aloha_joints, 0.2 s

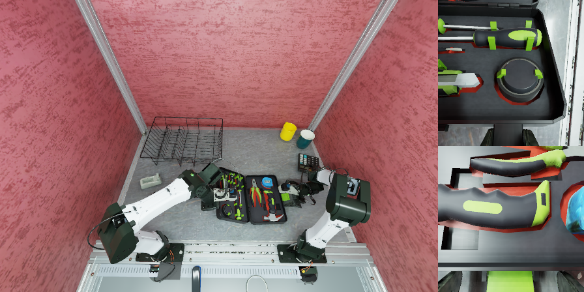R joints -18 101 52 -54 -37 -114, 248 -281 25, 0 63 -78, 100 2 1, 85. L joints -47 79 63 -58 15 38, 166 65 140, -1 -37 -93, -100 -4 3, 24. Camera -113 58 898, 62 0 -78, 1 -100 1
[-0.815, 1.373, 1.098, -1.005, 0.267, 0.668, 0.24, -0.320, 1.769, 0.911, -0.951, -0.646, -1.997, 0.86]

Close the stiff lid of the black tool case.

[-0.858, 1.408, 1.218, -0.968, 0.321, 0.620, 0.00, -0.319, 1.771, 0.914, -0.964, -0.660, -1.991, 0.86]
